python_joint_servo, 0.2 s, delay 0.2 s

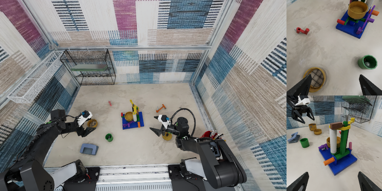R joints 7 78 10 54 -56 -11, 256 -129 128, 42 89 -14, 90 -43 -2, 81. L joints 21 68 43 -46 45 67, 261 276 128, 45 -57 -69, -80 -60 -2, 81. Camera -45 -60 794, 62 -1 -78, -3 -100 -1
right.servo_j([0.124, 1.365, 0.178, 0.945, -0.982, -0.193])
right.gripper.move(0.081)
left.servo_j([0.365, 1.189, 0.757, -0.804, 0.778, 1.165])
left.gripper.move(0.081)

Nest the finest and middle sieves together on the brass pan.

right.gripper.move(0.082)
left.servo_j([0.641, 1.098, 0.707, -0.851, 0.871, 1.211])
left.gripper.move(0.082)
